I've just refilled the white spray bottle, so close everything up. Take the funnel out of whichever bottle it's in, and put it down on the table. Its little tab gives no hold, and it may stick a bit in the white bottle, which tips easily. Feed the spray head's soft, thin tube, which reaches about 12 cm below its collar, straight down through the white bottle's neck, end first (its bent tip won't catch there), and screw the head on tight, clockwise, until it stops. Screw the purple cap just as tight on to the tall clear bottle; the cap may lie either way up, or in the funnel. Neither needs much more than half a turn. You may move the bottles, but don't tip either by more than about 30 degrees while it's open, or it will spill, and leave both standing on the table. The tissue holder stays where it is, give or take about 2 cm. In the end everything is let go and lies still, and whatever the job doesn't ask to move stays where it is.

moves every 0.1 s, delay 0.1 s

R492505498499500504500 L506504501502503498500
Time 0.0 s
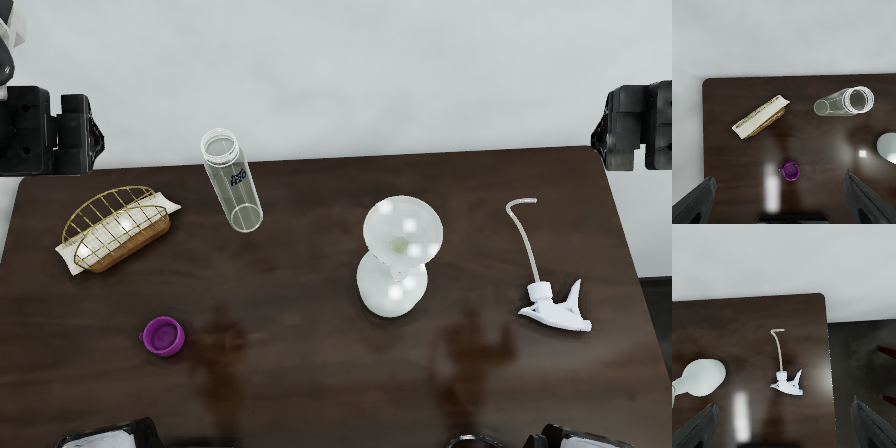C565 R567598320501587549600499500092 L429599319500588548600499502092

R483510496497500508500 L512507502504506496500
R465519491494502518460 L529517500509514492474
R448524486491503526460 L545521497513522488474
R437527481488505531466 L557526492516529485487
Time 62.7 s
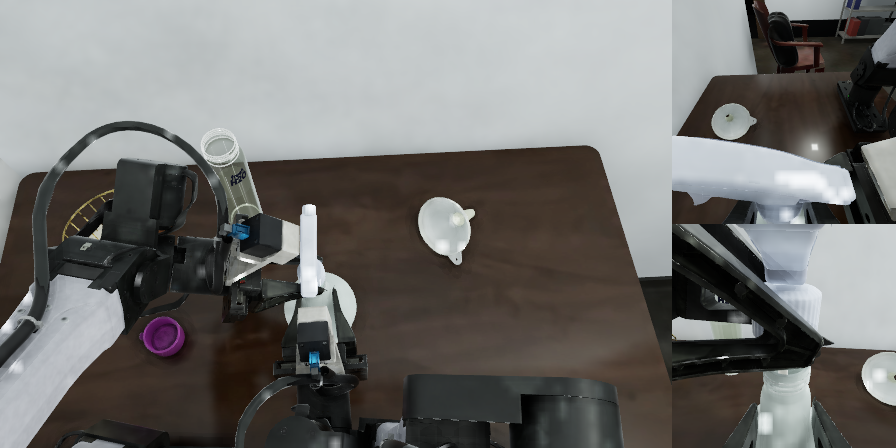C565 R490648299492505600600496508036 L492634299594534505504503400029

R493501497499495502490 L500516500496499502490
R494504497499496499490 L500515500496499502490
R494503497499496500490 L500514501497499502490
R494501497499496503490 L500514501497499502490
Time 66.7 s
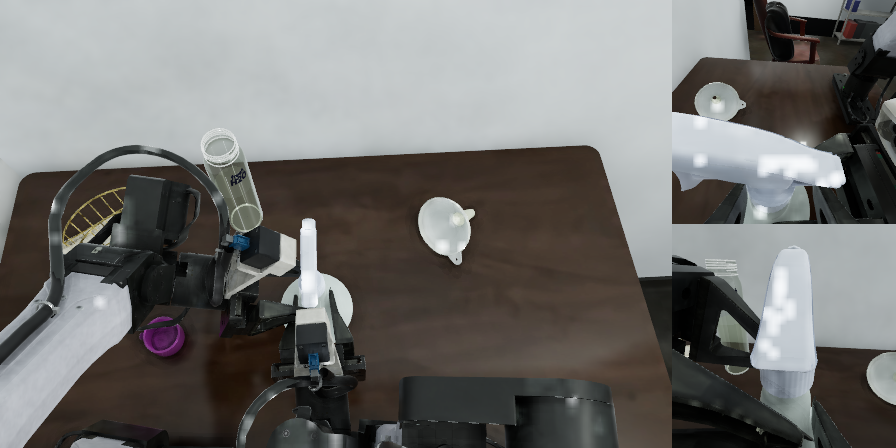C565 R489648298490505599599497510036 L488642296593537501506489401046

R497501498 L479472514502493511500
R497501498 L485468517500489517500
R497501499 L485466513494482521500
R497501499 L483465510488476522500
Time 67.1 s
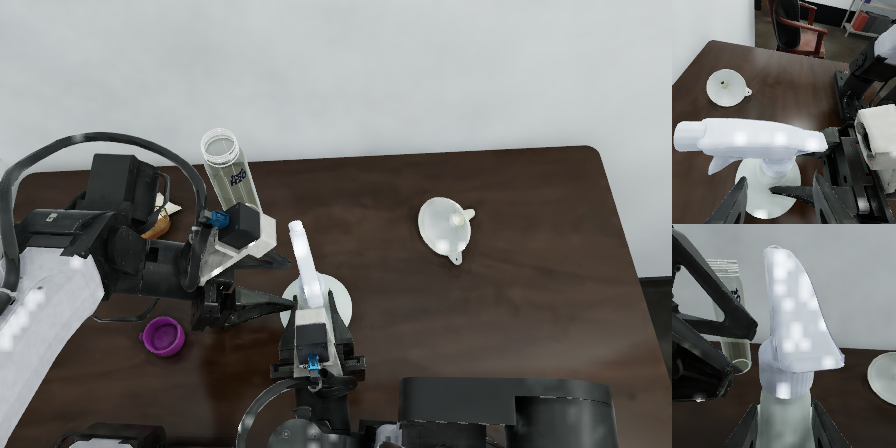C565 R489648298490505599599497510036 L482633298587549508517485402046

R497501499 L481467505485470520500
R497501498 L479468504484467519500
R497501498 L481472502482466517500
R498501499 L484475503481466515500
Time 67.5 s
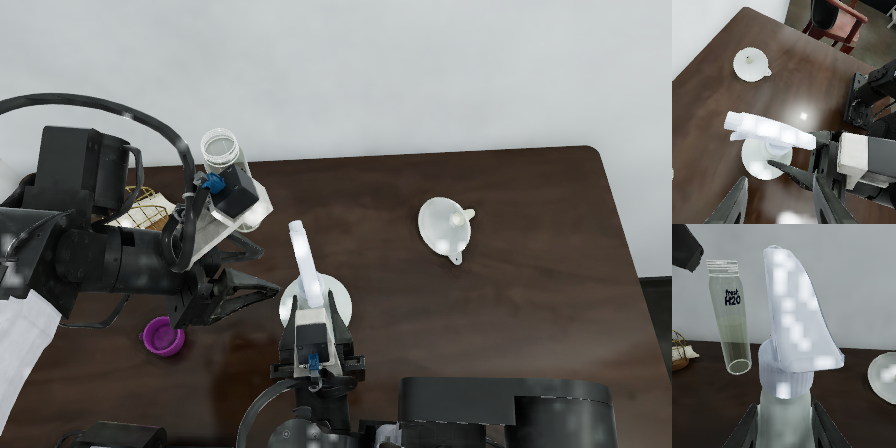C565 R489648298490505599599497510036 L478623297573566519545475414046

R498501499 L489483504479467515500
R498501499 L493487505478468515500
R498501499 L499494508476468516500
R498501499 L503499511475468518500
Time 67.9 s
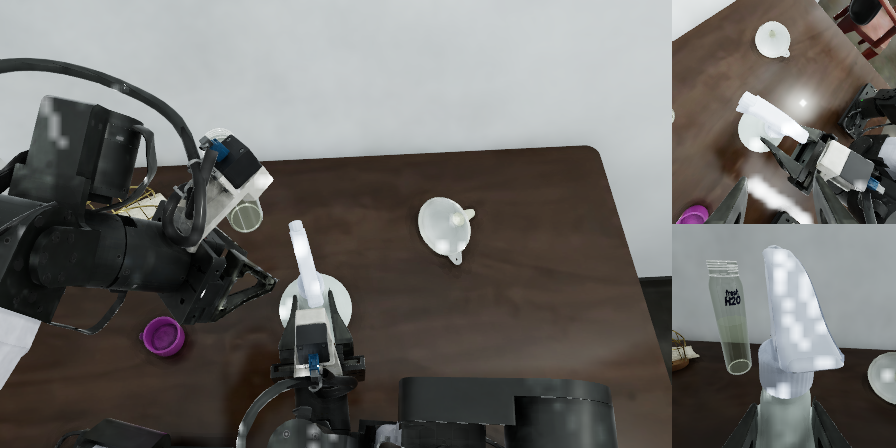C565 R489648298490505599599497510036 L477619295557580517568464436046

R498501499 L507501512478467520500
R498502499 L510501513482466522500
R498502499 L513501512487465523500
R498502499 L515501513491463525500
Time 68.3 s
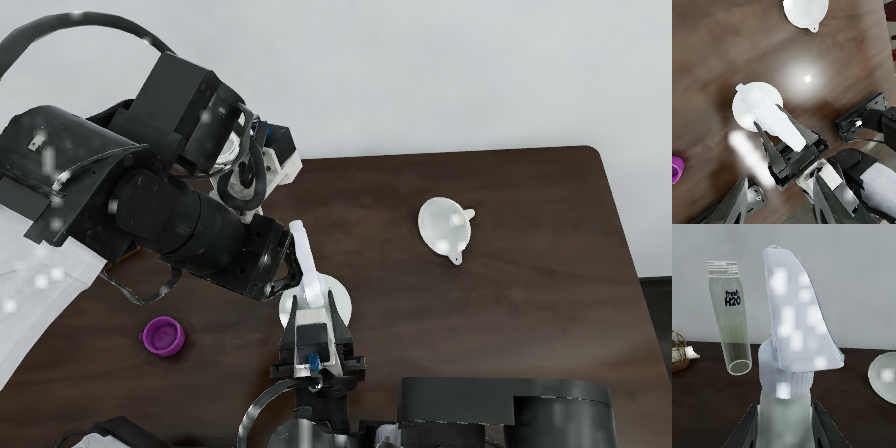C565 R489648298490505599599497510036 L483622296535593504588468465046

R498501499 L514500513497465523500
R498501499 L513498514502468520500
R498501499 L506496513505475514500
R498501499 L501494512506482509500
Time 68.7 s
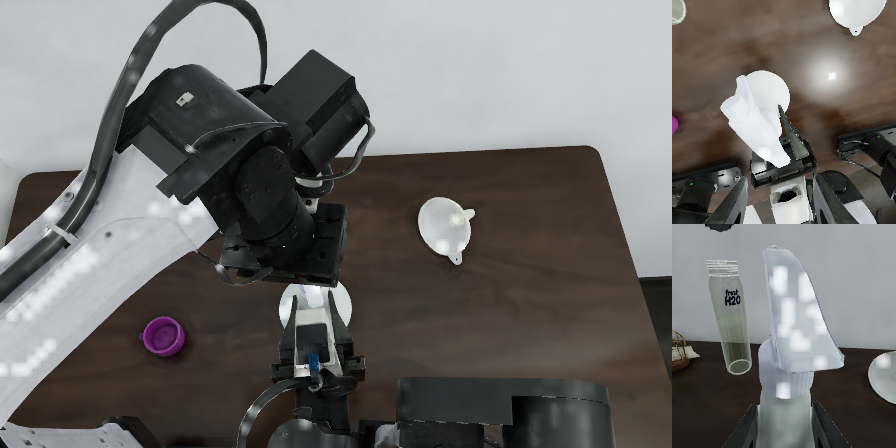C565 R489648298490505599599497510036 L490624296514599503599486490046

R498501499 L497493511506488505500
R498501499 L497492510506493503500
R498501499 L498493508505496502500
L499493507505497502500
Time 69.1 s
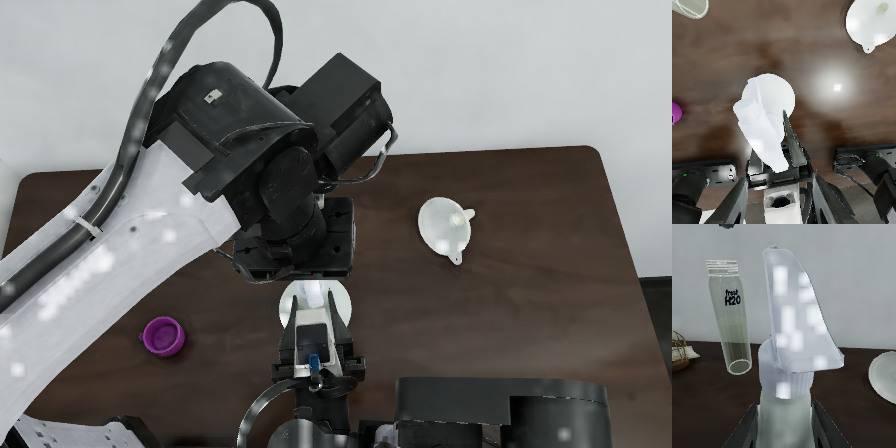C565 R489649298490505599599498510036 L489624297510599505599490499046

L499493507504498502500
L499493507504498501500
L499493507504499501500
L499494507504499501500
L499494507504499502500
L498494506504499502500
L499494507504499501500
L499494507504499501500
L498494506504499502500
L498494506504499502500
L498494507504499502500
L499494507504499501500
L499494507504499501500
L498494506504499502500
L498494506504499502500
L498494506504499502500
L499494507504499501500
L499494507504499501500
L498494506504499502500
L498494506504499502500
L499494506504499501500
L499497506503496502492
L498500506502494503492
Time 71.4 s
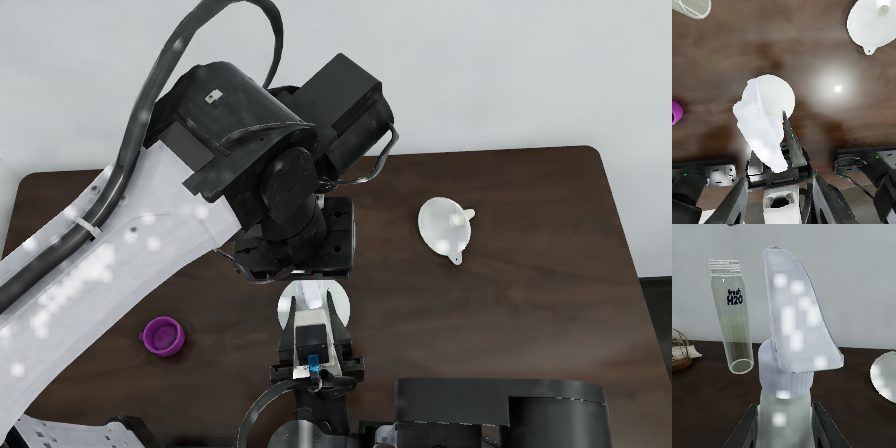C565 R488649298489505599599498511036 L489623297510599506599490499042

L497509506499487505500
L495518505496482508500
L494523504495479509500
L493523503495480509500
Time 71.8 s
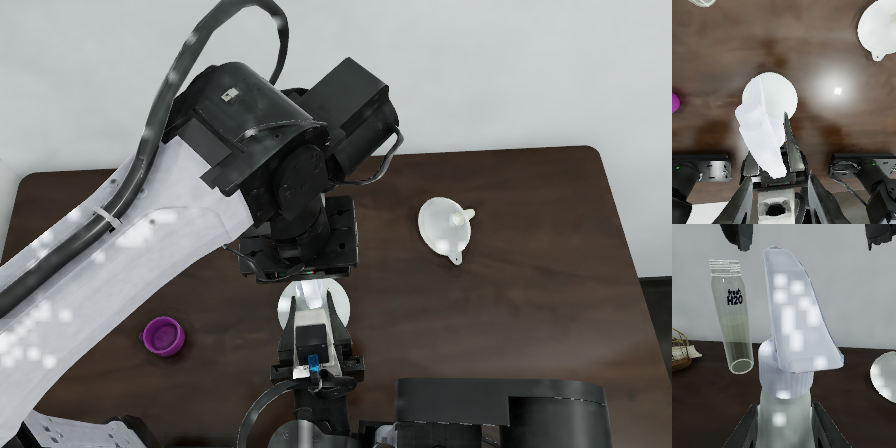C565 R488649298489505599599498511036 L489628297505600501599495512038

L494515504498484507500
L495508505500489505492
L496505505501492504492
L496504505502495504484
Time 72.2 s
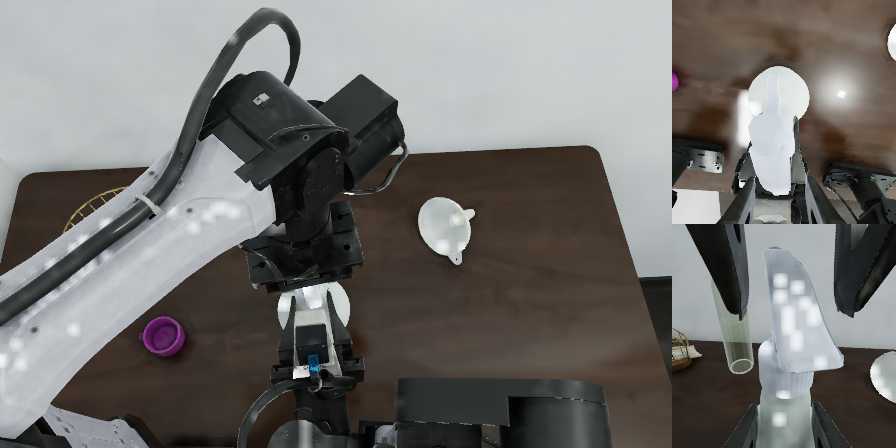C565 R488649298489505599599498511036 L488631296502600497597499523031

L496504505502496504484
L496504506502497504485
L496503506502498504487
L496503506502485504492
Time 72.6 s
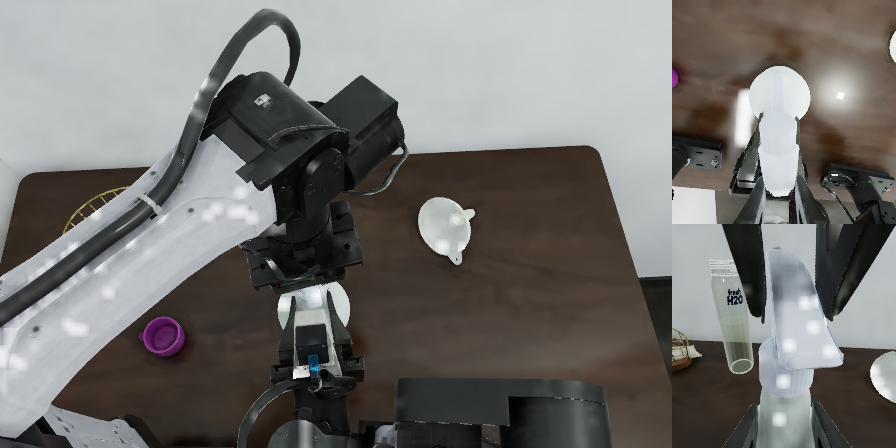C565 R488649298489505599599498511036 L488631296502600497597499525020

L497503506502471504492
L496503506502460504492
L496503506501454504490
L495503505501452504490
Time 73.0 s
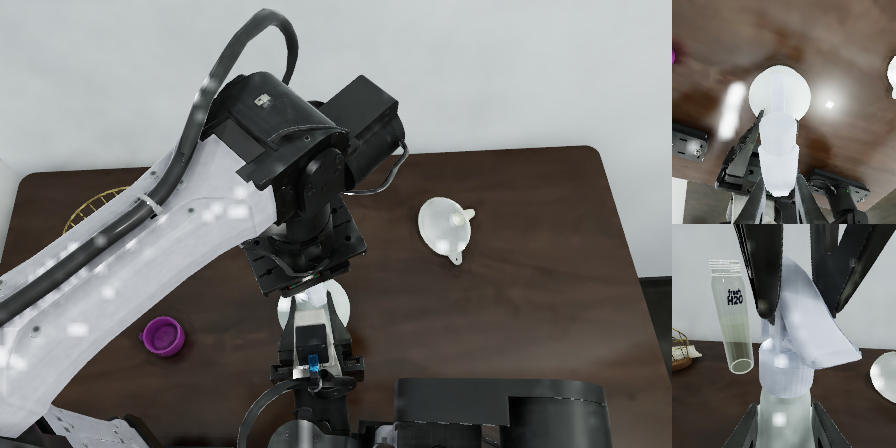C565 R488649298489505599599498511036 L489631296503600497588499547020

L495503505501450505490
L494503505500449505490
L494503504500448505490
L494508504500462505490
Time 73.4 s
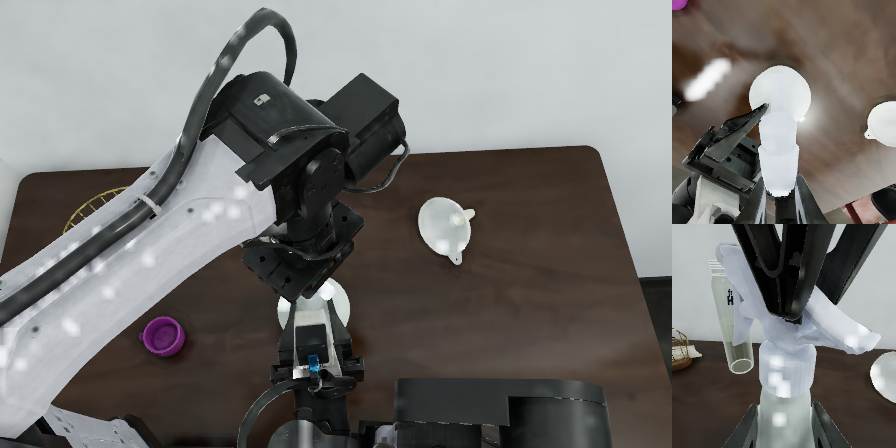C565 R488649298489505599599498511036 L489631297504600498554500584020

L493511503500475505490
L493514502500486505490
L492517501499492505490
L492520501498494506490
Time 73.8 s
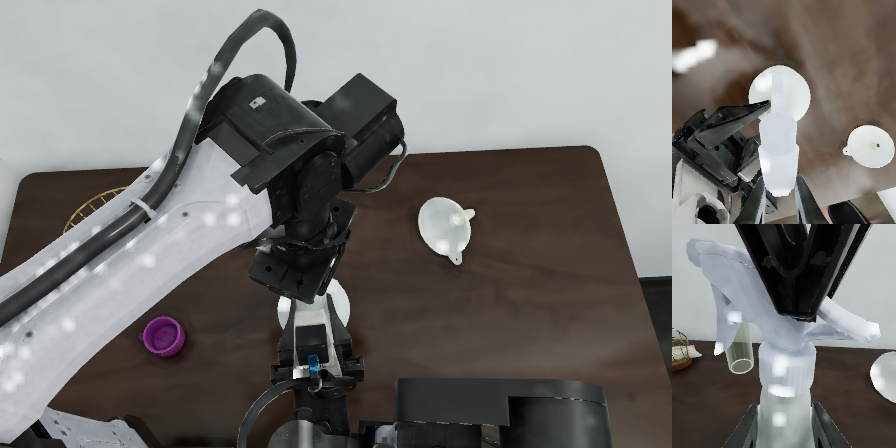C565 R488649298489505599599498511036 L489631297505600500538498592020

L492522501498495507490
L492523501497496507490
L493521501498515507490
L493521501498533508490
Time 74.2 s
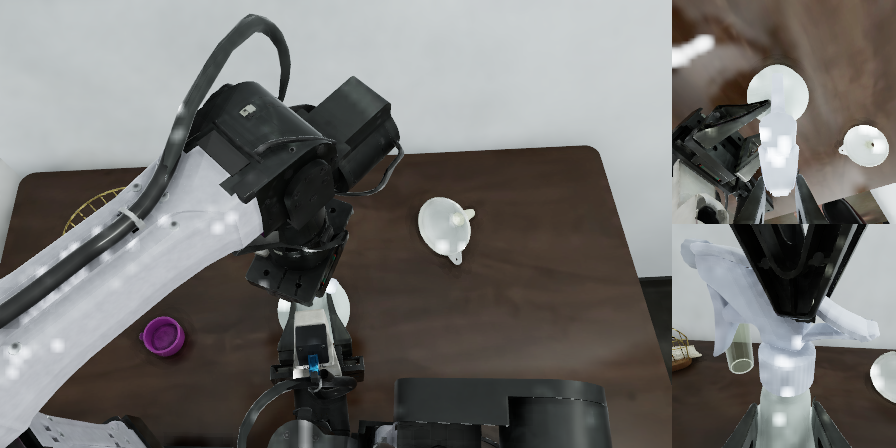C565 R488649298489505599599498511036 L489631297507600502538496592020

L493521502498549508490
L494521503499558508490
L494521503499562508490
L494521504500564509490
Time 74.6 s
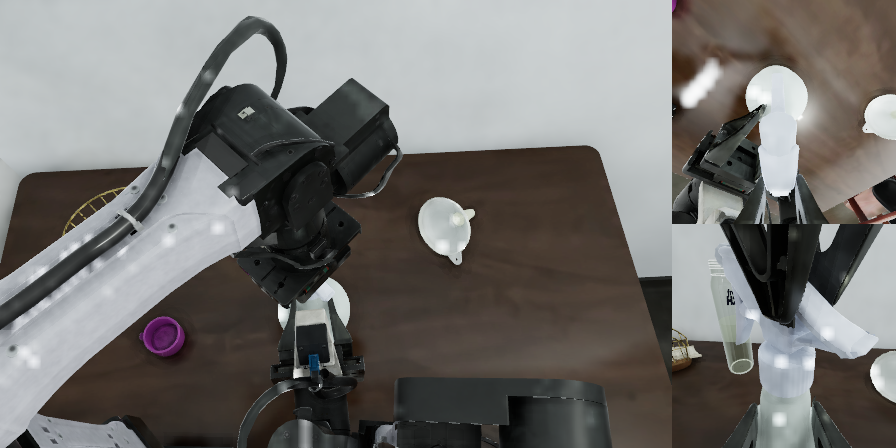C565 R488649298489505599599498511036 L489631297506600501572495569020

L494521504500565509490
L494522505500566508490
L495522506501567508490
L496522506501568508490
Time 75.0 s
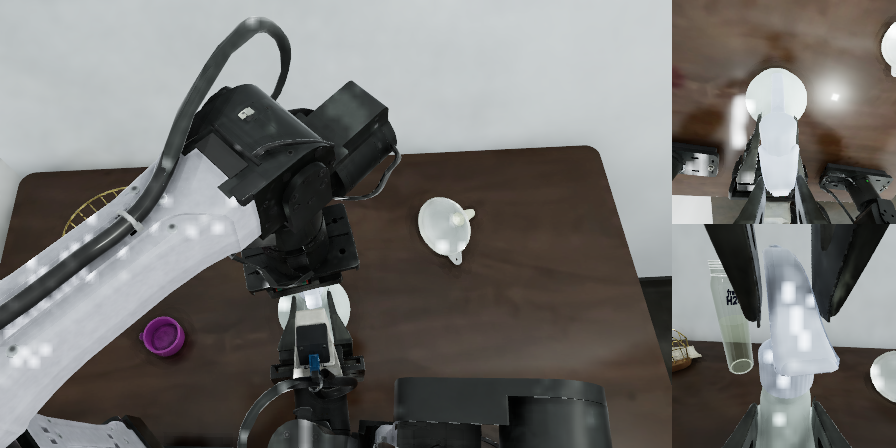C565 R488649298489505599599498511036 L488631296505600500599495509020

L497522506501568507490
L498522507500567507490
L499520507500566506490
L501519507500566506490
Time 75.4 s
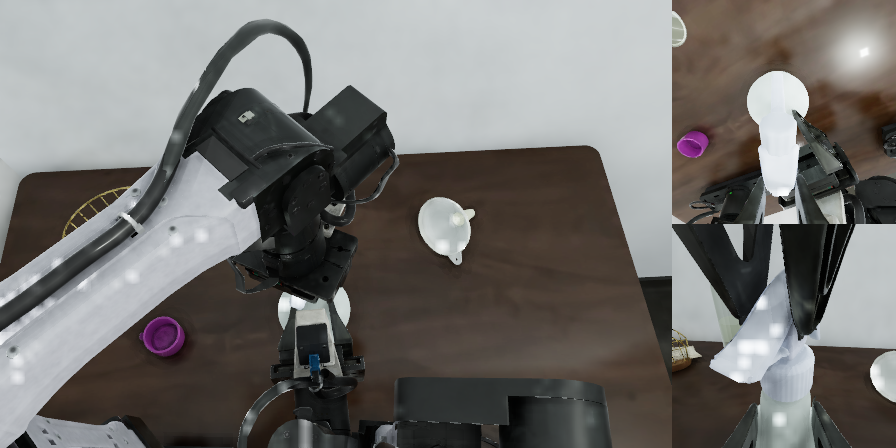C565 R488649298489505599599498511036 L487632296502600501585498447020

L502517506500566505490
L502516505500565504490
L502516505499566504490
L503516505499566503490
